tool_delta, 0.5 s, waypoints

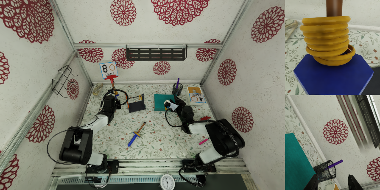R 230 693 537, -25 5 97, 45 -88 16, 42. L -207 725 545, -1 49 87, 100 -8 5, 19. Camera 885, 0 77 64, 100 0 0

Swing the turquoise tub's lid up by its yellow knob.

R496474489508473532505 L532415535538531495481
